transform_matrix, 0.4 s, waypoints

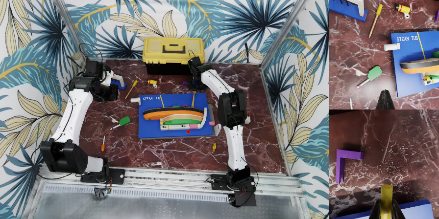R 497 -136 52, 30 -2 -95, -13 -99 -2, 14. L 312 258 224, 42 -23 -88, -2 -97 24, 0. Camera -179 10 979, 50 2 -87, 5 -100 1
right matrix: 0.945 -0.127 0.300 0.497 -0.127 -0.992 -0.019 -0.136 0.300 -0.020 -0.954 0.052; gripper: 0.014
left matrix: 0.907 -0.023 0.420 0.312 0.082 -0.970 -0.229 0.258 0.413 0.242 -0.878 0.224; gripper: 0.000

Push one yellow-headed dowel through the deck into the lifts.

right matrix: 0.956 -0.121 0.269 0.485 -0.119 -0.993 -0.024 -0.135 0.269 -0.009 -0.963 0.055; gripper: 0.000
left matrix: 0.907 -0.023 0.421 0.313 0.081 -0.970 -0.228 0.258 0.414 0.241 -0.878 0.224
